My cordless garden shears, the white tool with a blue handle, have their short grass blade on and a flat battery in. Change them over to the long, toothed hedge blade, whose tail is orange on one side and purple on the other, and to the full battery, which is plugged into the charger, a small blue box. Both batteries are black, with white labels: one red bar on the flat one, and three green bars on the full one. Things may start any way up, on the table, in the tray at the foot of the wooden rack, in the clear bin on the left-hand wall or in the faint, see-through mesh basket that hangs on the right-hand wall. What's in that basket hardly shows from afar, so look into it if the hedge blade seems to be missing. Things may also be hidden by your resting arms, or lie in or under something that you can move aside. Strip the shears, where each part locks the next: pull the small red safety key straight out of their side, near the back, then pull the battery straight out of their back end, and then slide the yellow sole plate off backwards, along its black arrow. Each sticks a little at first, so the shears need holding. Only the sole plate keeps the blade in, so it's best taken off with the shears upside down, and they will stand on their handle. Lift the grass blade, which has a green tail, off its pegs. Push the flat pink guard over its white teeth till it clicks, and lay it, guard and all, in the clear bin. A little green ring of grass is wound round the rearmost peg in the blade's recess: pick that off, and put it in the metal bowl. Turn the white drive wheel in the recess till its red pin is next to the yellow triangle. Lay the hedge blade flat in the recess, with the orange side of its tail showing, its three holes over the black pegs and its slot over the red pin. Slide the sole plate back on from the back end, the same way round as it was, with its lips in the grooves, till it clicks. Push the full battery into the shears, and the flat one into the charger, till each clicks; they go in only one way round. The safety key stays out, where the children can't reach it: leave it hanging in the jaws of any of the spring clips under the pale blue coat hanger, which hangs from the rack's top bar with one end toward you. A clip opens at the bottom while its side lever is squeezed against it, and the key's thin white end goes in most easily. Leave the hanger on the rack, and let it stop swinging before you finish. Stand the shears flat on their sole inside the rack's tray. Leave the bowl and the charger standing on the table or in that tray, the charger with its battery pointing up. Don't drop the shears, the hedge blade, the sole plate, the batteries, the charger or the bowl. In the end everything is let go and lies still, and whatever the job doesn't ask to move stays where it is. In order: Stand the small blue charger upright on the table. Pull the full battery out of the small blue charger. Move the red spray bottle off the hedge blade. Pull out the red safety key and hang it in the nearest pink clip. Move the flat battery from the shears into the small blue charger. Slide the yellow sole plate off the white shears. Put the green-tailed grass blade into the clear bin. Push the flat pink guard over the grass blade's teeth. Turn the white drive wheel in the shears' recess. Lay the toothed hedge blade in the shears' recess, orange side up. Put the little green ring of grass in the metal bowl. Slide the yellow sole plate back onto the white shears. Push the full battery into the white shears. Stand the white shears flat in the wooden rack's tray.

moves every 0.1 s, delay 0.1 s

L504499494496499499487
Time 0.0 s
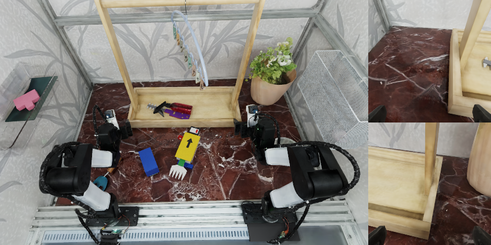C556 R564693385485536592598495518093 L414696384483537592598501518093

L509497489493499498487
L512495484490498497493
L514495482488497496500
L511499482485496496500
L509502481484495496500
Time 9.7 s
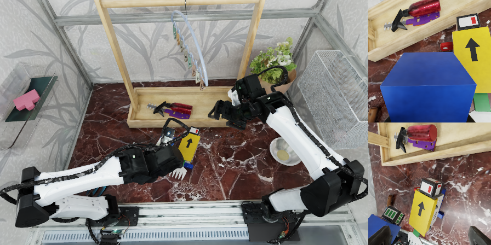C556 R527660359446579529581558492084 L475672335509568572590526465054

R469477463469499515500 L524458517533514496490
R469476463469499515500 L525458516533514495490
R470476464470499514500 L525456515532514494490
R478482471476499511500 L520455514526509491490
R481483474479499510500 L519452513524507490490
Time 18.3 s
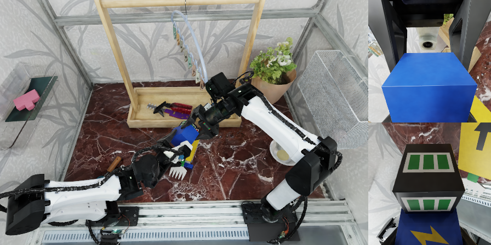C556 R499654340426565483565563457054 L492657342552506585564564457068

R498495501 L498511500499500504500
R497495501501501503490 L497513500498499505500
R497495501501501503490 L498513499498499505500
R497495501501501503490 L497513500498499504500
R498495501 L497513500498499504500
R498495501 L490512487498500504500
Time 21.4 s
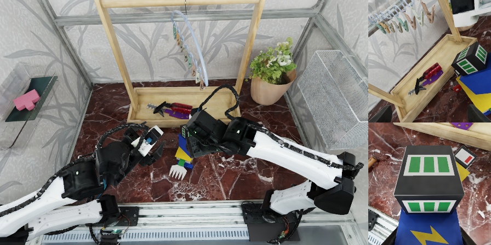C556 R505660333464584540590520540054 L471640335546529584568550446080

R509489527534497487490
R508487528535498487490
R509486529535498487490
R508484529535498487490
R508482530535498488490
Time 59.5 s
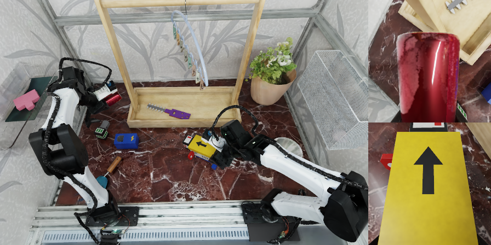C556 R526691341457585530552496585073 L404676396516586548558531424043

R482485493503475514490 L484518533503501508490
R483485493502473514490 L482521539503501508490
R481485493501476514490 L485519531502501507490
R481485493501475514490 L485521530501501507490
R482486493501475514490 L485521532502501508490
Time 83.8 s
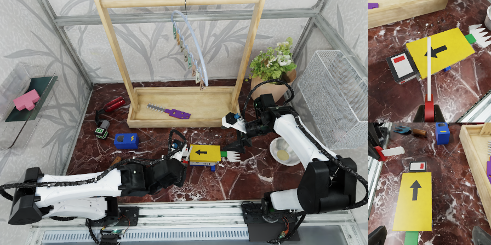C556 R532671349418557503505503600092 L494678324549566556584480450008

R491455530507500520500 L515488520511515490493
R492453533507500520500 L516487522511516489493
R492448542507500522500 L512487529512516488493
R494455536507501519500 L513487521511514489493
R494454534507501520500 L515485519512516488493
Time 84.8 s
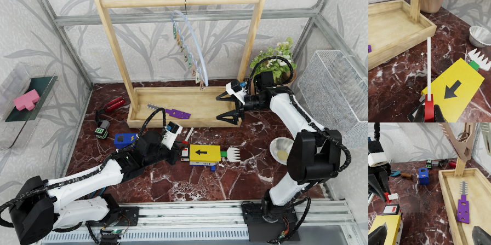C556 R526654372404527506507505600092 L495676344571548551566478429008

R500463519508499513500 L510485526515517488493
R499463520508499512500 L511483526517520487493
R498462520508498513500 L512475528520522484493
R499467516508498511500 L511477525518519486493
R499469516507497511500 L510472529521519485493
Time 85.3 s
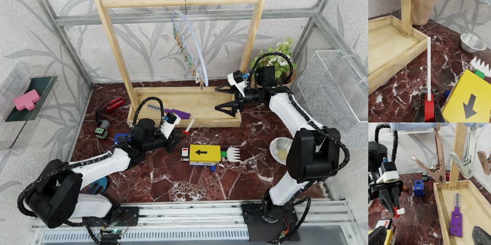C556 R525648378402517508509504599092 L495678356583537542552477418008

R500469518507497511500 L511465530524522483493
R500472514507497509500 L509468525521518486493
R501475508508497507500 L504473525520517487493
R502477503508497505500 L505474519520518487493
R503480501508497504500 L504478523520518488493
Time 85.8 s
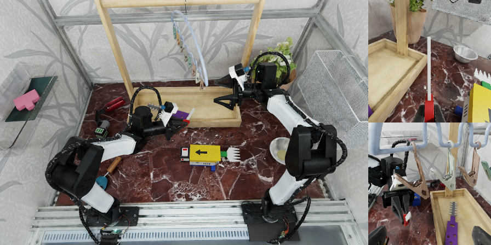C556 R524644384401509509510506599092 L496673368593520531535482408008

R503482500508497503500 L501484516516513491493
R503484499507497503500 L501485509515512492493
R502486499507497502500 L501485507514511492493
R502488500506498501500 L500489511513510493493
R502491501505500501500 L498493511511508494493
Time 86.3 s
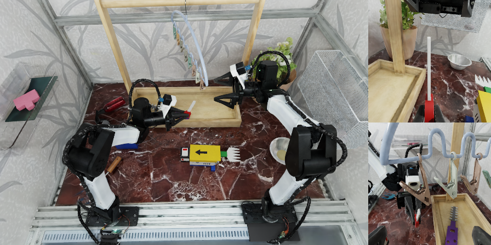C556 R524641383400506506507503600092 L498669375598508520521490403008

R502493502504500500500 L497493509510507495493
R501497501 L497493508509506495493
L497494508508506495493
L497497508508506495493
R500503500 L497498506507505496493
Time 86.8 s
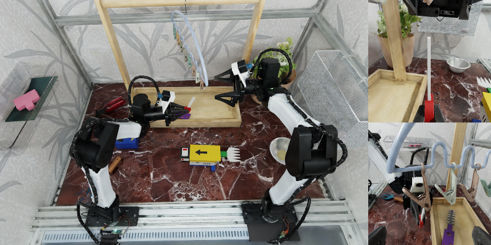C556 R524639383400505506506498600092 L498668379599502514514495401008

R500502501 L497499504506503497493
L496499501505502498493
L496499501505502498493
L496500502505501499493
L496500502505501499493
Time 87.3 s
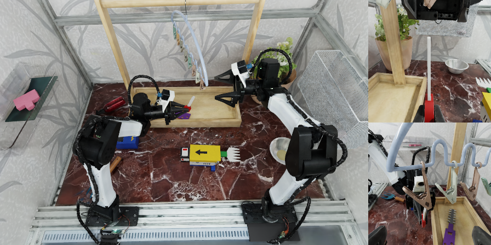C556 R524639383400506506506499600092 L498667380599500511511496401008

L497501502504501499493
L499501501503501499493
hold
hold
hold
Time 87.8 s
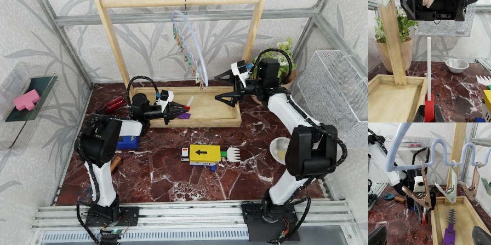C556 R524639383400506506506499600092 L497668381599499510510499401008

hold
hold
hold
R500500500500501500460 L507499499
R500500500500500500460 L515498498
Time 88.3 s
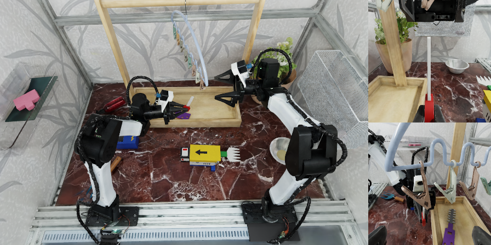C556 R524639384400506506506499600083 L497667381599498510510500400008

R500500499500500500473 L521497497
R500500499500500500494 L524498497
R489500496500497501500 L524499498
R478500493500493501500 L522500501498498501493
R470500492500491500500 L515502503498497501493
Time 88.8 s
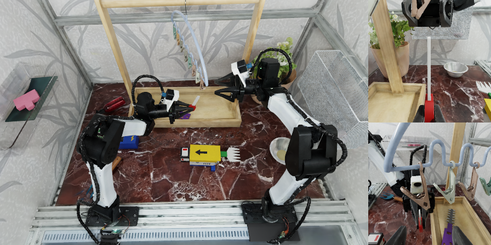C556 R524639384400506506506498600048 L503665379600497508508501400008

R465502491499489500500 L509505503498497501493
R468500493499490500500 L505507502498498501493
R472500494499491500500 L504506502
R477497493499493500500 L503506501
R480495492499493500500 L503504501
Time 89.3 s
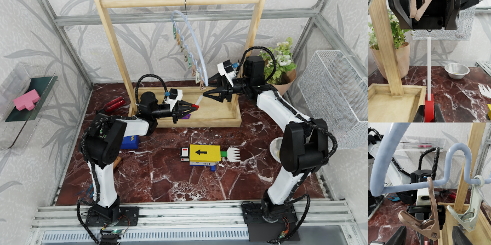C556 R512639382400506494494498600048 L506665380600497509509501400008

R487495493499495500500 L502503501
R492493494499497500500 L502503500
R496494493 L502502499
R497493492
R497492493
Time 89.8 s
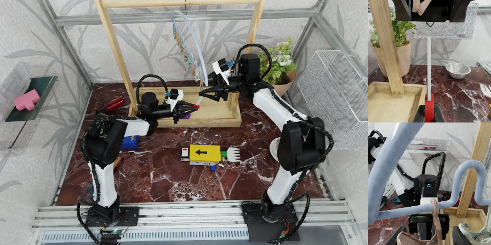C556 R509637381401506491491498600048 L506665380599498510510500401008

R497489492
R497487491
R497486490
R498485489
R497485489
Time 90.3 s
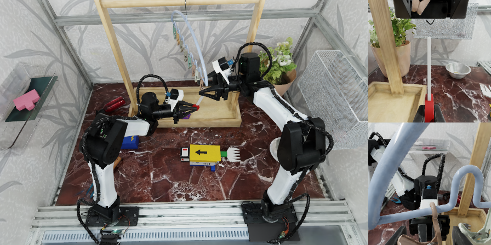C556 R509636381401506491491500600048 L507665380599498510510500401008

R497486489
R497487489
R498488489
R498487489
R498489491
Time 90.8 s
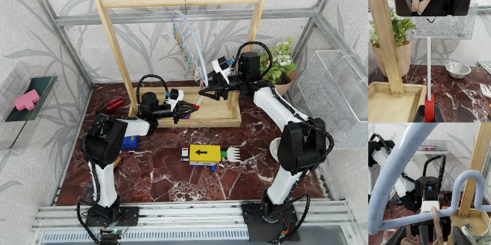C556 R508635380401506490490500600048 L507665380599498510510500401008

R499492494
R500498498
hold
R500502500
R500502500
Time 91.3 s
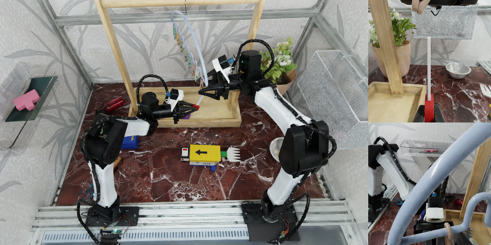C556 R508632378401506490490498599048 L507665380599498510510500401008

R500502501
R500502500
R500502500
R500502500
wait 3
R500502503499500500463
R501502507499500500463
R501502509500500500480
R501502513
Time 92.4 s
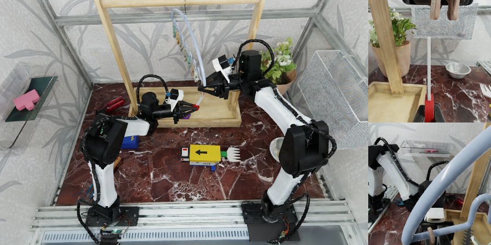C556 R508631378401505489489499599016 L507665380599498510510500401008

R501503513
R501505511
R501506507499501500506
R501505506
R501505506
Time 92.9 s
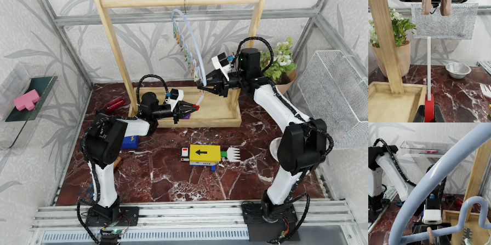C556 R507631379401505489489499599015 L507665380599498510510500401008

R501506506
R501507506
R501506505
R501505503
R501503501
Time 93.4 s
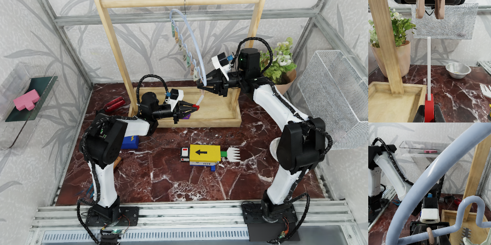C556 R507632381401505489489499599015 L507665380599498510510500401008

hold
hold
hold
hold
hold
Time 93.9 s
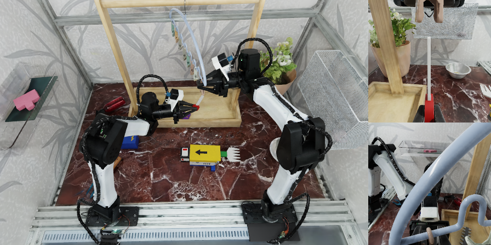C556 R508632381401505489489499599015 L507665380599498510510500401008

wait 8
L500498500
L499495499
L499492499
L499489499
L499486499
L499482499
L499478499
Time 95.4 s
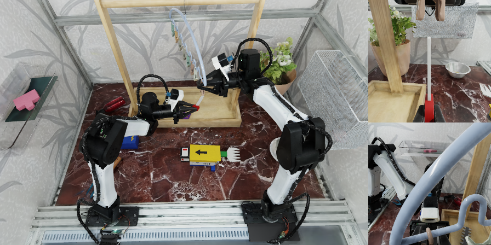C556 R508632381401505489489499599015 L507666380599499510510498401008

L499475499
L500477500
L500480501
L500482501
L500482501
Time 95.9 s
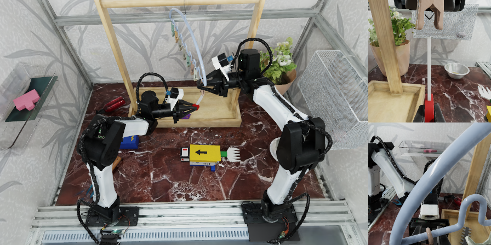C556 R508632381401505489489499599015 L506664380599500510510497401008

L500482501503500499493
L500482501503499499493
L500483500503499499493
L500489500
L500496501
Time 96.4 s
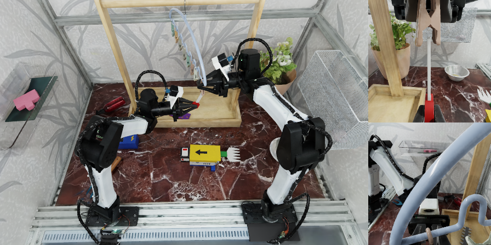C556 R508632381401505489489499599015 L506660380599499510510499401008

L500502501
L500504501
L500503501
L500502501
L501502501
L500502500
L500502500
L500502500
L500502500
hold
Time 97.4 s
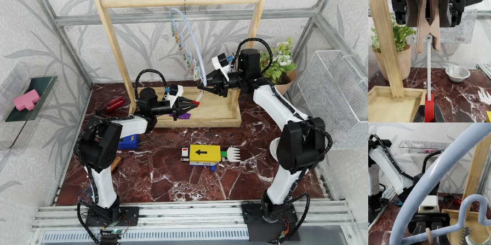C556 R508632381401505489489499599015 L506659380599498511511500401008

R500499500500500500538 L500502500
R500499500500500500538 L500502500
R500499500500500500522 L500502499
L500502499
L500502499
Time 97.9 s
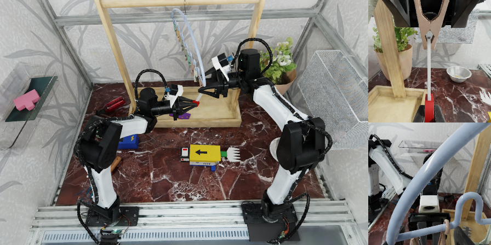C556 R508632381401505490489499599052 L506659380599498512512500401008

L500502499
R499499496 L500502499
R498499493500499500500 L501502499
R498499490 L500502499
R499496487
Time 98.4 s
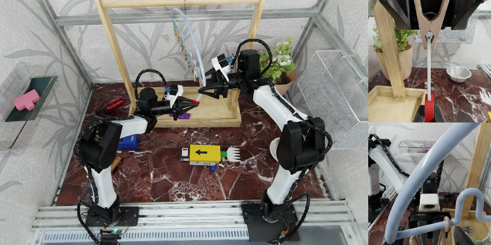C556 R508633381401505490490501599052 L506659380599498512512500401008

R500495488
R500493489
R508494494503502500500
R515496497502504500500
R523498499502506500500 L499503502
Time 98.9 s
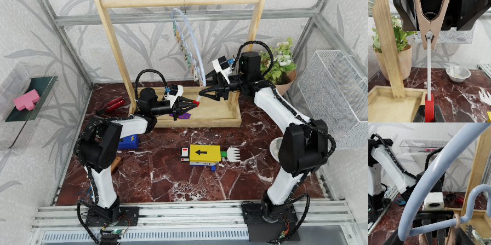C556 R509634378401506490490501600052 L506659380599498511511500401008

R527499500502507500500 L499503503
R525499500503506500500 L498504504
R515498497503504500500 L499503503
R511498496502502501500 L499501504
R510498496502502501500 L499500504
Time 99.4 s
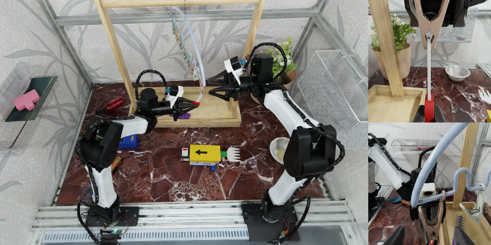C556 R518635380400506499499501600052 L506660380599499510510499401008

R511496497503502501500 L499500504
R511494498504502501500 L499499505
R509493496504502501500 L499499505
R508493496504501501500 L499498505
R508494496503501500500 L498498505
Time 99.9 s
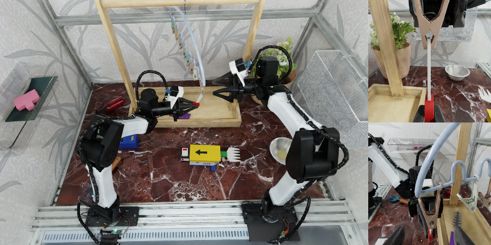C556 R522636380400506504504502600052 L507661380599499510510499401008

R507494497503501500500 L498497505
R504493496503500500500 L498497505
R501492495504499501500 L498497505
R500491495504499501500 L499497504
R500491495504499501500 L499497503
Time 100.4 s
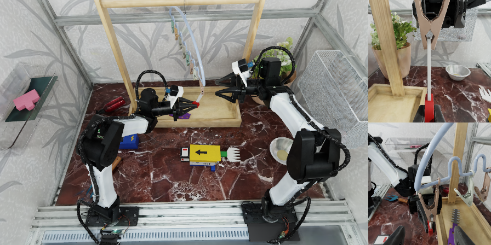C556 R524636381400507506506503600052 L506661381599499510510499401008

R500492495504499501500 L500498501
R500494496503499501500
R500497497
hold
hold
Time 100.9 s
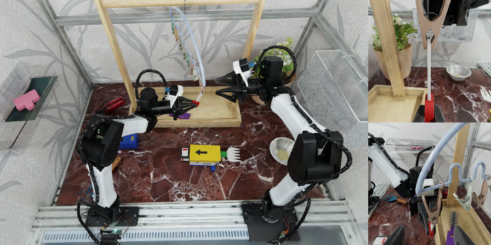C556 R525634380400506506506499600052 L506661381599499511511500401008

hold
hold
hold
R499509491499500496540 L500500500500500500540
R499518482499500492540 L500500500500500500540
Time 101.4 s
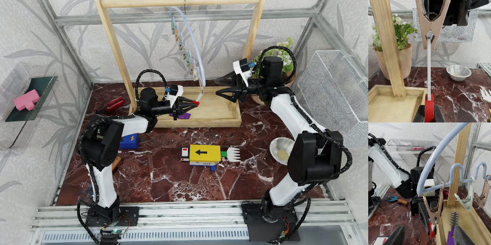C556 R524634379400505505505499600061 L506661381599499511511500401013

R500524475499500488522 L500500500500500500540
R501526472500500486500 L500500500500500500514
R502531467500500484500 L500500500500500500508
R502535463500500482500
R502538461500500481500
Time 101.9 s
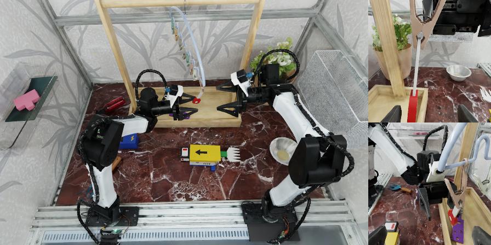C556 R526642371402518506506498600092 L506661381599499511511500401059

R501533468499499484500
R501534470498499484500 L491501499
R502536470498500483500 L482502498
R502541465497500482500 L474504497
R502531472498500485500 L479504493
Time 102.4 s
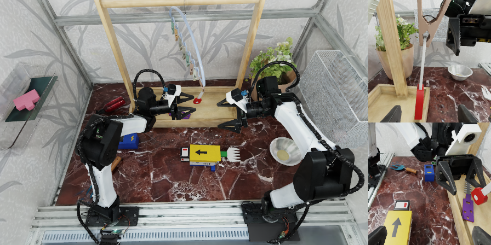C556 R527654359407535506506497600092 L503661383599498512512500401060

R503531474499500484500 L480501487
R504535474498500483500 L479497482501503501500
R504541468497499481500 L473496480501503501500
R503531476498499485500 L479492483502503501500
R505533479498500483500 L488494477502504503500
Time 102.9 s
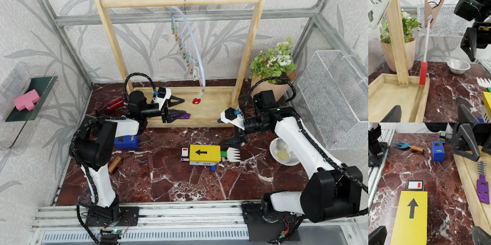C556 R527665348414551506505496600092 L493664381599500513513498401060

R506537479498500481500 L497499469502505505500
R506540478498500480500 L498502466501505506500
R507544485498501478500 L498503464501506507500
R508547494499502476500 L497506463500506508500
R507540500499502480500 L498508467499505507500
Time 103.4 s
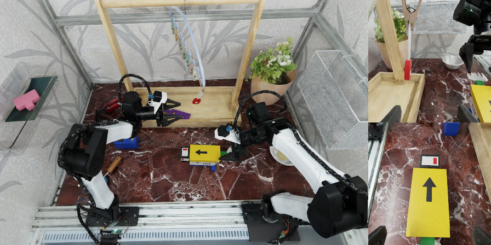C556 R528677339427568505503496600092 L490663374599505510510502401060

R507527503499502486500 L497511463499505508500
R505516504499502491500 L497514460499506509500
R503510502499501494500 L497516454498506510500
R502508500498500496500 L497515453499506510500
R501508498498500497500 L496524452498506511500
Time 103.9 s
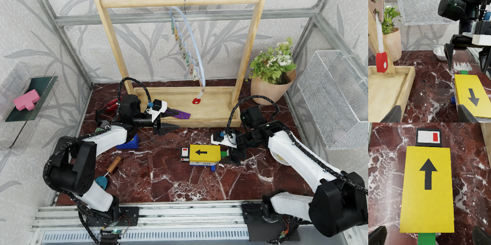C556 R530684340436576507504494600092 L488664362599514506506504400060

R501507498497500497500 L495532453498506511500
R501507498497499497500 L495537455497505512500
R501504498 L496531464498504509500
R500501498 L497527471499503507500
R500499498 L498525476500503506500
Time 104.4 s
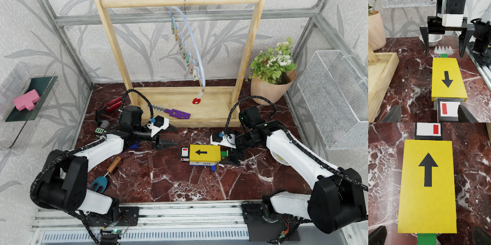C556 R530686340438578506504496600092 L487673349597525501501503400060

R500498499 L498524478500503505500
R500497500 L499520480500503504500
R500497500 L499517483500503503500
R499497501 L499514484500503502500
R499497502 L499512485500502502500
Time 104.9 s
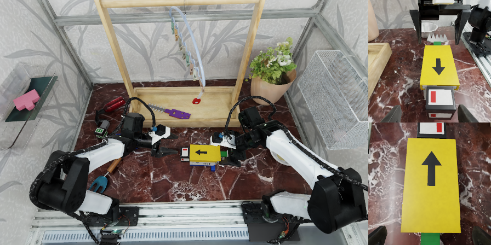C556 R530686339439579504504498600092 L486681345595530500499503400060

R499498502 L499512485
L500511486
L500510487501503501500
L501507489501503501500
L501505490
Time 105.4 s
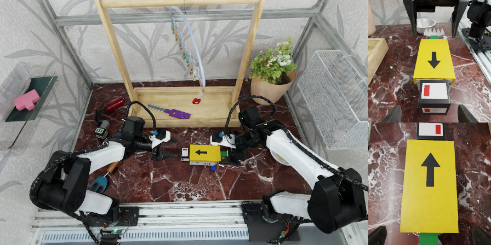C556 R530686339438579505504497600092 L486684343595531500499503400060

L501505490
L500505490
L500505490
L500505490
L500504491
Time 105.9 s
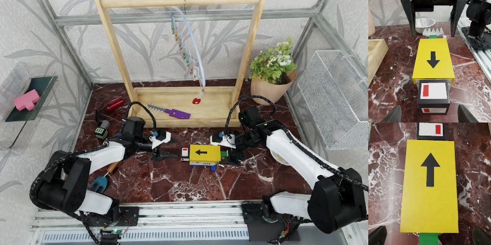C556 R530686339438579505504497600092 L486685342595532499498504400060

L500502493
L500500496
L500499498
L500498499
hold
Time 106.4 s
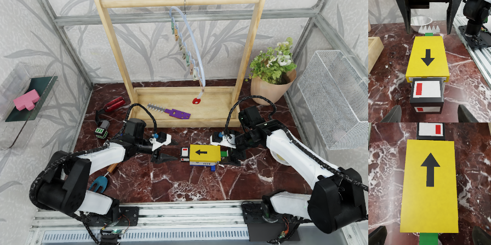C556 R530686339438579505504497600092 L486686340595532498497503400060

hold
hold
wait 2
R495513500500502500500 L504504501499500499510
R491523500499503500500 L507508503498501499510
R491527499498504500500 L508508504498501498506
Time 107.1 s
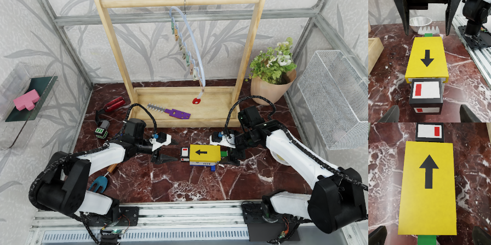C556 R529687340438578505503496600092 L487686340595532497496504400067

R494524501498504499500 L511512505
R496517504499504499500 L514512505
R497514504500504499500 L515512504
R498514502499503499500 L513511506
R500513500499503499500 L510508508
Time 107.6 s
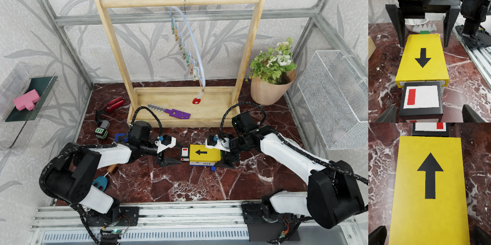C556 R526693340437578505505497600092 L491691339595531494493501400070

R501511500499503498500 L508507509
R502509499499502498500 L508508508499497500500
R503507498499502498500 L508509507
R503507498498502498500 L508509506
R504507497498502498500 L507509506
